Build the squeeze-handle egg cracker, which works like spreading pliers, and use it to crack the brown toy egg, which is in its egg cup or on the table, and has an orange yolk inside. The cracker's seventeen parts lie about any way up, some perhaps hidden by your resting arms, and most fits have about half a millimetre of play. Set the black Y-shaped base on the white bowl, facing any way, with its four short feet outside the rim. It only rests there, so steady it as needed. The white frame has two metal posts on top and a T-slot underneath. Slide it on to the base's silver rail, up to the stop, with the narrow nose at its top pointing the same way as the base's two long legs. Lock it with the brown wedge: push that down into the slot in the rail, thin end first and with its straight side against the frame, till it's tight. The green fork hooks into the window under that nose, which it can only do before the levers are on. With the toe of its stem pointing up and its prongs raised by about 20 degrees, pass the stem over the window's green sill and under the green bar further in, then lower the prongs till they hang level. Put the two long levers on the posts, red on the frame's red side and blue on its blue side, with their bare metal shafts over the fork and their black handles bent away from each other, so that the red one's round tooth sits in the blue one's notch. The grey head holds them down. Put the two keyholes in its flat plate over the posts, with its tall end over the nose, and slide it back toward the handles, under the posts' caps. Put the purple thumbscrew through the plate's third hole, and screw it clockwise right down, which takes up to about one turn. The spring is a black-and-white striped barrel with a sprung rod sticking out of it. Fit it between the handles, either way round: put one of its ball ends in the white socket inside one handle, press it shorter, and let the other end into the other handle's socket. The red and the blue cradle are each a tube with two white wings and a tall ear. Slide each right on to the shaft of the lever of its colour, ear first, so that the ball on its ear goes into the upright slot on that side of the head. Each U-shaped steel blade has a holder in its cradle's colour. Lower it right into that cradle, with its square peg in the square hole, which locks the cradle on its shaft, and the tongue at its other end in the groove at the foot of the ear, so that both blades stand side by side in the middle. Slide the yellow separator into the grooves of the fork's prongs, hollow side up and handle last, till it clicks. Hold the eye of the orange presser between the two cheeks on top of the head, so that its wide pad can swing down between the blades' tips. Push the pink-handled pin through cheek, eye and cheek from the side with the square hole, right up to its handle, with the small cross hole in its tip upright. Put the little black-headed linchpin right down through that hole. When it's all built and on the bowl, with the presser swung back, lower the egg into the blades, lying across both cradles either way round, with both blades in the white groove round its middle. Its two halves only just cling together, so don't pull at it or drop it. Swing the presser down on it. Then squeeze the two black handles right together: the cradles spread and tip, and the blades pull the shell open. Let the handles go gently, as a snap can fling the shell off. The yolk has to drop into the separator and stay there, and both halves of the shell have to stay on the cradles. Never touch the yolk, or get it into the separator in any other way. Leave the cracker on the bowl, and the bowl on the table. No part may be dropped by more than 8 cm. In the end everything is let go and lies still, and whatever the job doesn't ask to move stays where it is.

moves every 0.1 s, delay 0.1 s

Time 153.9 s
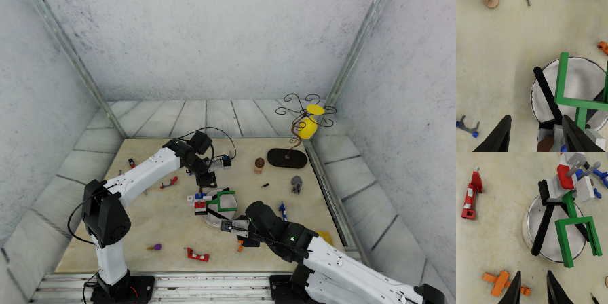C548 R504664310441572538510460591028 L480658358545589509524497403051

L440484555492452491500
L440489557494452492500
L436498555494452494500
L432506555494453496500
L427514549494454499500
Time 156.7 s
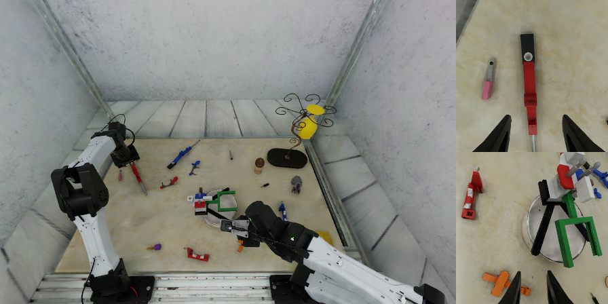C548 R504664310441572538510460591028 L378676389485594529585497553051

L496502500
L497502500
L497502500
L498502500
L498501500
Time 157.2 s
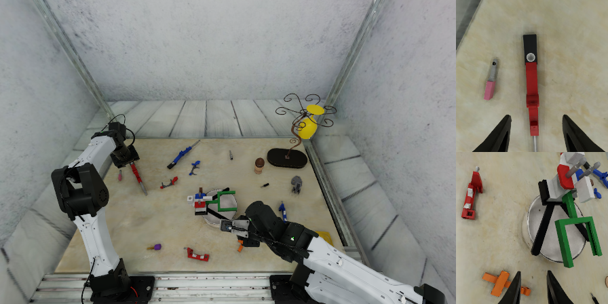C548 R504664310441572538510460591028 L377676388484594529584498554051

L498501500
L498501500
L498501500
L498501500
L498501500
L498501500
hold
L498499501
L499498501
L500498501
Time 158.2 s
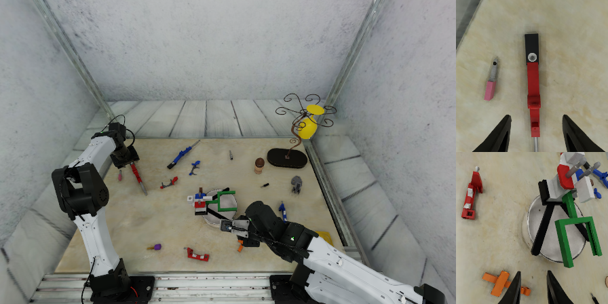C548 R504664310441572538510460591028 L377677388483595528584499554051

L500498501
L500498501
L498510504
L495521507
L495520507
L495524506
L496523506
L497521505
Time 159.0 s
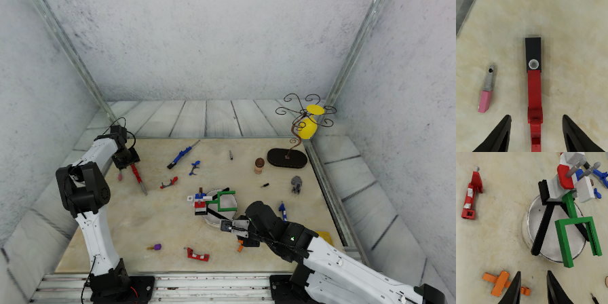C548 R504664310441572538510460591028 L375683391483594528583498555051

L498520504
L498518503
L499515503
L499514502
L500512501
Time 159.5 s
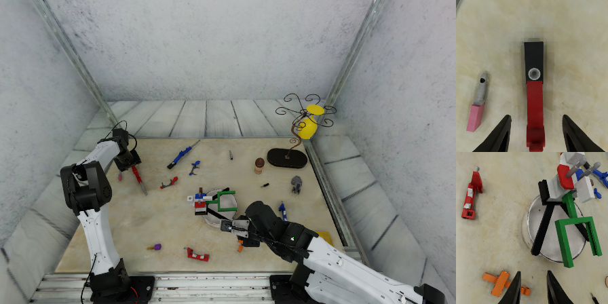C548 R504664310441572538510460591028 L374689393483594529583498556051

L500512501
L500513500
L500514500
L501511499
L502509498
